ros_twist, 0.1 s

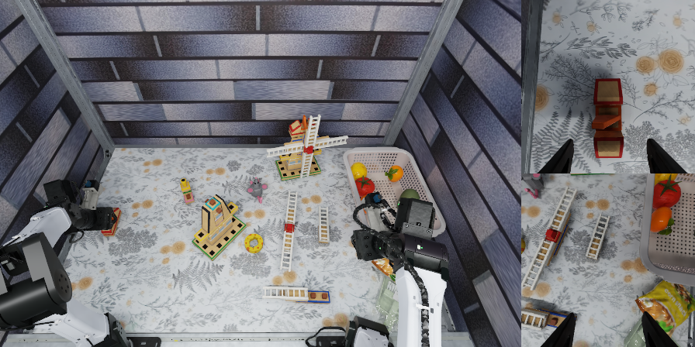R 220 -325 204, 57 11 -82, 17 -98 -1, 58. L 356 442 72, 50 2 -86, 3 -100 0, 66. Camera -120 -59 874, 64 0 -77, 0 -100 0

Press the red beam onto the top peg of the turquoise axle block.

right_twist: {linear: {x: 0.000, y: 0.000, z: 0.000}, angular: {x: 0.00, y: 0.00, z: 0.00}}
right_gripper: {position: 0.058}
left_twist: {linear: {x: 0.002, y: -0.002, z: 0.003}, angular: {x: 0.00, y: 0.00, z: 0.00}}
left_gripper: {position: 0.066}
